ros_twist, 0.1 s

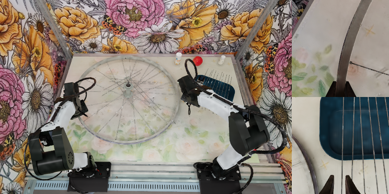R 364 -213 95, 48 -27 -83, -47 -88 2, 19. L 270 402 84, 25 28 -93, 55 -83 -11, 13. Camera -124 29 928, 51 1 -86, 2 -100 -1

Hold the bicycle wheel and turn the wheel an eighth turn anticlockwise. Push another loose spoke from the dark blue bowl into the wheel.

right_twist: {linear: {x: -0.004, y: -0.005, z: -0.023}, angular: {x: 0.00, y: 0.00, z: 0.00}}
right_gripper: {position: 0.019}
left_twist: {linear: {x: 0.019, y: 0.009, z: 0.005}, angular: {x: 0.04, y: -0.04, z: -0.01}}
left_gripper: {position: 0.008}
